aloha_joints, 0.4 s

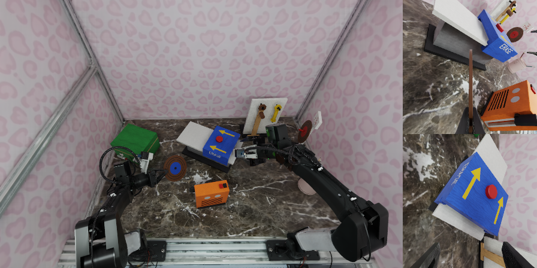R joints 18 79 67 -34 -20 -78, 345 -124 221, 50 54 -67, 77 6 63, 73. L joints 15 71 27 -1 63 0, 290 225 131, 53 -78 -32, -48 -60 64, 4. Camera -111 64 887, 64 -1 -77, -1 -100 0
[0.263, 1.246, 0.475, -0.026, 1.098, 0.009, 0.04, 0.317, 1.371, 1.175, -0.589, -0.349, -1.370, 0.79]

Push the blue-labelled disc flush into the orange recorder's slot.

[0.295, 1.227, 0.572, -0.455, 1.091, 0.546, 0.00, 0.436, 1.400, 1.297, -0.893, -0.363, -1.232, 0.82]
